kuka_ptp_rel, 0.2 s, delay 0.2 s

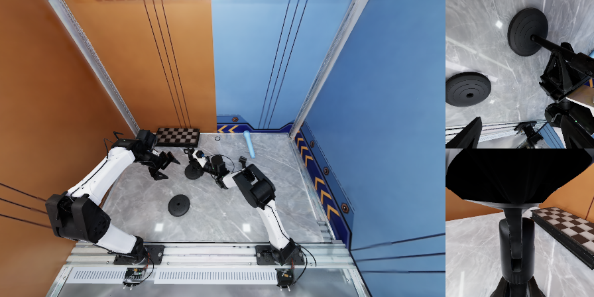R joints 38 132 71 56 -27 -2, 423 116 112, 43 90 -7, 90 -43 1, 16. L joints -8 94 85 -69 28 -49, 324 188 183, 14 -48 -87, 61 -65 46, 86. Camera -56 -62 796, 64 0 -77, 0 -100 0

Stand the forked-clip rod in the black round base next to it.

R: PTP_REL {A1 0.02, A2 -0.08, A3 0.04, A4 -0.12, A5 0.04, A6 0.00}
R: GRIP(0.0)
L: GRIP(85.6)
